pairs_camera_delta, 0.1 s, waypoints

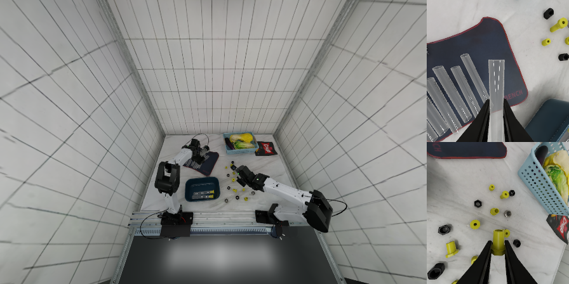R 195 238 866, -11 5 99, 66 -74 12, 21. L -86 152 967, 36 42 83, 69 48 -54, 18. Camera 923, 0 -64 -76

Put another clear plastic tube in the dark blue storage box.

R: position x=-31 y=-35 z=-13 rotation rx=+8.8 ry=-3.8 rz=-6.1 grip=-15 | L: position x=+6 y=-8 z=-19 rotation rx=+5.2 ry=+9.7 rz=+2.9 grip=-14
